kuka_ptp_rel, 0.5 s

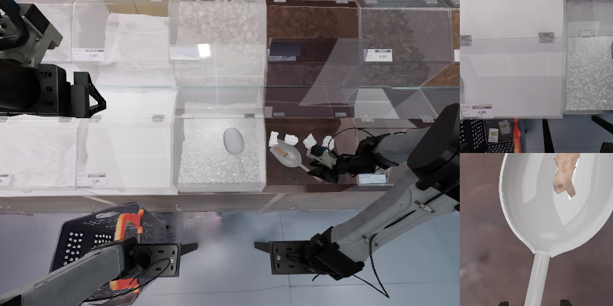R joints -38 125 60 -36 -35 -105, 285 -333 35, 23 54 -81, 90 -44 -4, 37. L joints 12 77 98 -83 6 12, 277 271 415, 48 0 -88, -2 -100 -2, 92. Camera 51 -3 671, 43 -2 -90, -2 -100 2

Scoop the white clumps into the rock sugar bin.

R: PTP_REL {A1 2.49, A2 2.65, A3 -1.80, A4 5.82, A5 -0.30, A6 2.85}
R: GRIP(37.8)
